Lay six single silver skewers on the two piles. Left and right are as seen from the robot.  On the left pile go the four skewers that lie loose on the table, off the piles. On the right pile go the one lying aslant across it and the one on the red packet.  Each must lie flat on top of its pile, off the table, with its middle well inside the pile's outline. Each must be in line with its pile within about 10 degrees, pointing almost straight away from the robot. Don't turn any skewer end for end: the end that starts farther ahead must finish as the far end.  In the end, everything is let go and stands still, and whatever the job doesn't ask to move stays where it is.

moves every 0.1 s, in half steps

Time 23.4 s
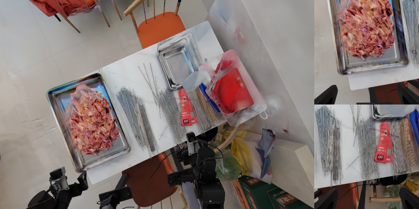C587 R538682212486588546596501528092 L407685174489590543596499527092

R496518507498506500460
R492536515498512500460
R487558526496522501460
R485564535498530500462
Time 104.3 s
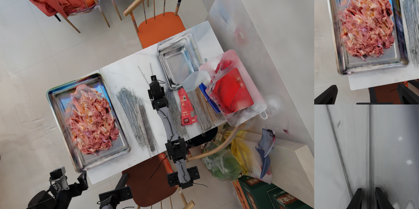C587 R499759290488585551598500522020 L407685174489590543596499527092

R500504498498500500489
R502504499499500498490
R505504497499502498492
R505502497499502498495
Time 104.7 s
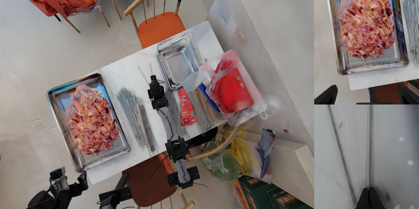C587 R498759290487585551597501523004 L407685174489590543596499527092

R505486497499502498495
R505470497
R505452497
R505434497
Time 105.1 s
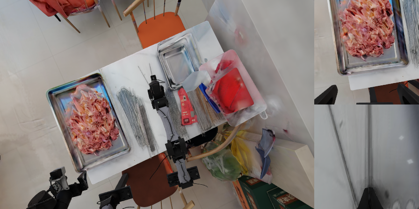C587 R499758289488586549597501523002 L407685174489590543596499527092

R504440501
R503446505504502499504
R501450511508502500500
R501452513508502500500
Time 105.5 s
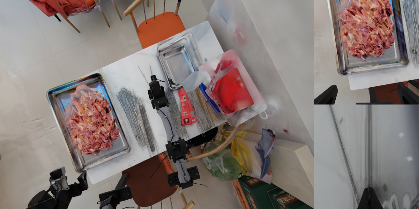C587 R499757288489588546597501523002 L407685174489590543596499527092

R501454515510502500500
R499454514510502500500
R499460514510502502500
R499460514510500502500
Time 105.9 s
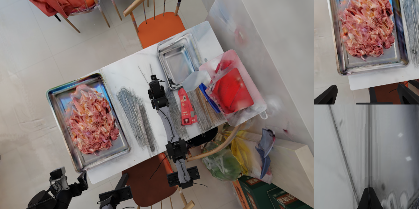C587 R499756288489588547597500522002 L407685174489590543596499527092

R497464512508500502500
R498468510508500502500
R499472506506500501500
R499480504
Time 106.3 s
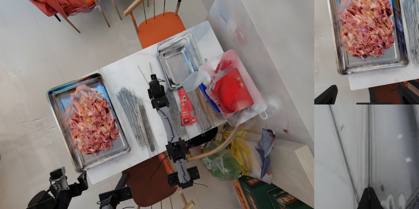C587 R499754289489587548598500522002 L407685174489590543596499527092

R499480504
R497480503
R500484502
R498492501
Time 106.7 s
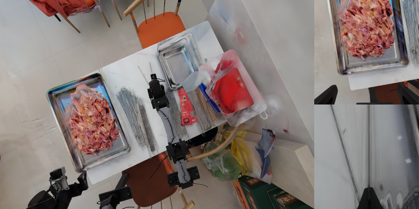C587 R499751290489586549598500522002 L407685174489590543596499527092

hold
R500506500
R500506500
R500506500
R500506500
R500506500
R500506500
R500506500
R500506500
R500506500
R487492478
R474478456500496500500
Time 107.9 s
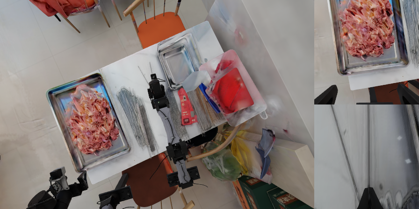C587 R499751288489587549598500522002 L407685174489590543596499527092

R463468433500494500500
R449452430503492503500
R440446434507492504500
R442460434507494504500
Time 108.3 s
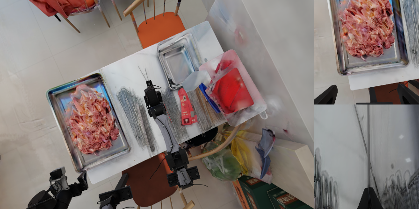C587 R493745277487587547596499528002 L407685174489590543596499527092

R449478430505496503500
R454490427503498503500
R452494426503498503500
R450492428505498505500
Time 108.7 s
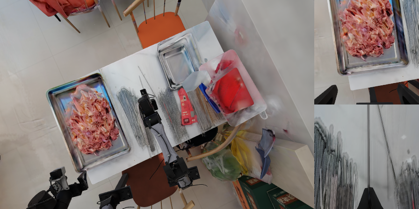C587 R486744264485588546595498533002 L407685174489590543596499527092

R450492428505496505500
R450492428505498505500
R452494428505498505500
R452496426505498505500
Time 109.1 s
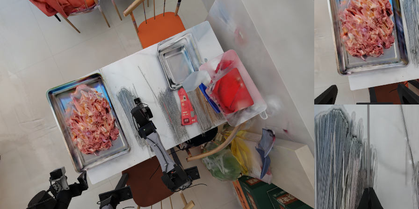C587 R478743251483587546593499537002 L407685174489590543596499527092

R455502425503498505500
R456506427503498503500
R464508439503500503500
R472520454
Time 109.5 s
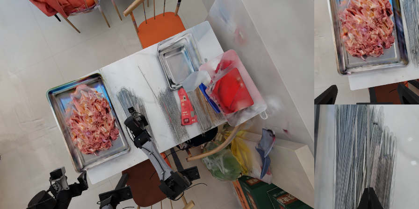C587 R471744240480587545591499542002 L407685174489590543596499527092

R482530465503504505500
R489530477503504505500
R492530484503504503500
R492524492505504505500
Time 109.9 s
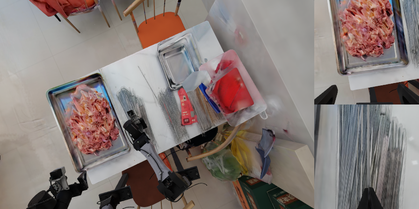C587 R469748236480587546591499542002 L407685174489590543596499527092

R493526494503504503500
R496526493
R498526493
R498534491
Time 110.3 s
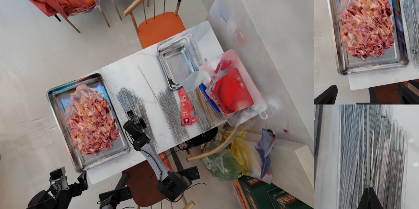C587 R468748237479585548591499542002 L407685174489590543596499527092

R500540490
R501546488
R501550488
R501548486
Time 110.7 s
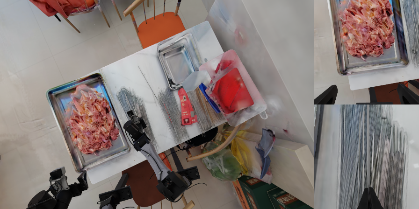C587 R468749237478584549591500542002 L407685174489590543596499527092

R503548486495504497500
R504546484495504497500
R504546484495504497500
R504546484493502496500
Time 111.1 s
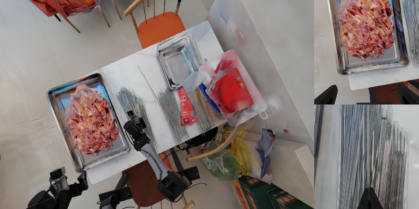C587 R468749237478584549591500541002 L407685174489590543596499527092

R504546484493502496500
R503538486495502497500
R502526490
R500508498
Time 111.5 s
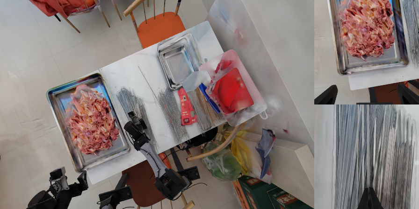C587 R469755235480586547591500540002 L407685174489590543596499527092

R499498504
hold
hold
hold
hold
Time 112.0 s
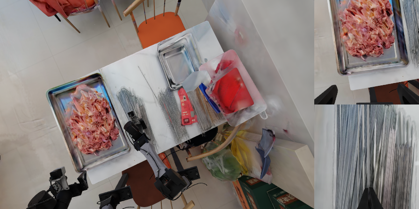C587 R468755235479586547592500540002 L407685174489590543596499527092

R501478502500500500522
R503458503500498500522
R514446528500496500514
R522432553502494500500
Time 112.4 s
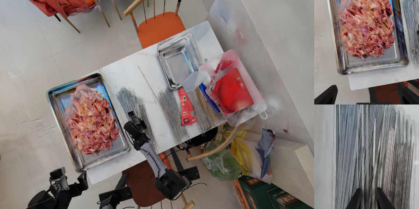C587 R469753237480586547592499540023 L407685174489590543596499527092

R523426564503492503500
R530446569501490502500
R532470564498486500500
R529484565496484499500
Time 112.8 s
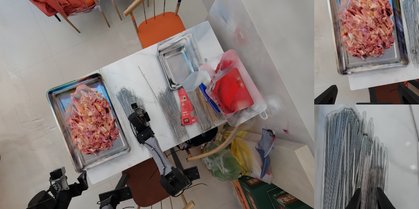C587 R475745250479583552592498539023 L407685174489590543596499527092

R530498569494482499500
R530504569492482500500
R528500569492482500500
R526496568493482502500
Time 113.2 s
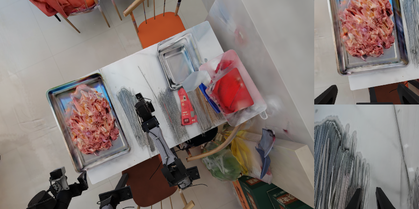C587 R481746264479583551591498541023 L407685174489590543596499527092

R527494566495480503500
R527498564493480502500
R527506564494482500500
R528514563494482500500
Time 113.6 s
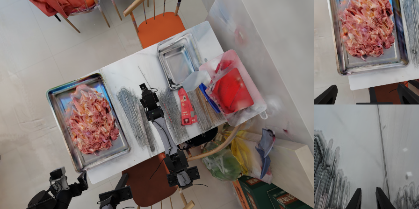C587 R487746278477583552590498544023 L407685174489590543596499527092

R524518553491482502500
R520530542491484502500
R515534531491484502500
R508534516491486502500
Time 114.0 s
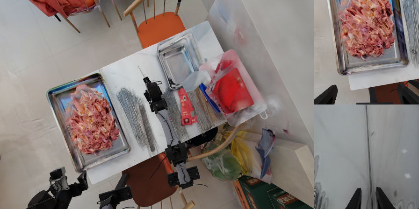C587 R491751287476583550589497546023 L407685174489590543596499527092

R502532509493486504500
R499526504495488505500
R497520503497490505500
R495510505499492506500
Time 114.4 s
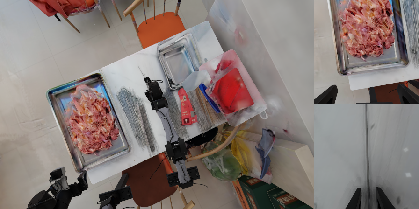C587 R492757288476585547588498548023 L407685174489590543596499527092

R495506505499492506500
R494506507500492506500
R494508507500492506500
R494506509502492507500
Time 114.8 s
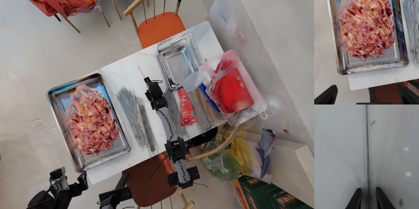C587 R492759288476585547588498548023 L407685174489590543596499527092

R494508507502492507500
R494512507500492506500
R495514503499492506500
R496514499499492506500
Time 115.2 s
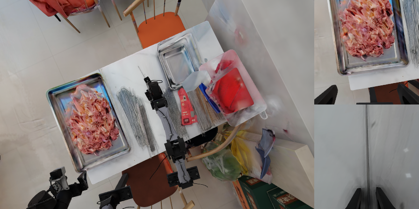C587 R492759289476584548587498548023 L407685174489590543596499527092

R496508499499492506500
R498508500499492506500
R497508497497492505500
R499508498497494505500
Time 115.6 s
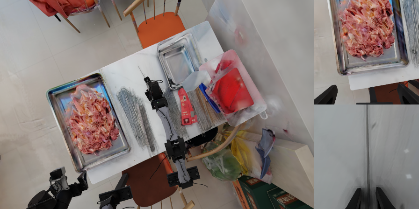C587 R492759289474584548587498549023 L407685174489590543596499527092

R499508498497494505500
R499506498
R499506498
R499506498
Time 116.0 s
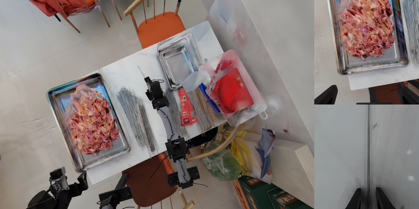C587 R492759289472584547586501551023 L407685174489590543596499527092

R499506498
R499506498
R499506498
R499506498
R500506498
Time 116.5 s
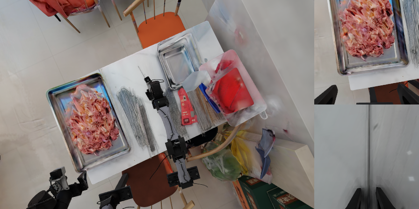C587 R492759289471583547586501551023 L407685174489590543596499527092

R501506496
R500504498499502498494
R500504498499502498494
R502504499499502498489
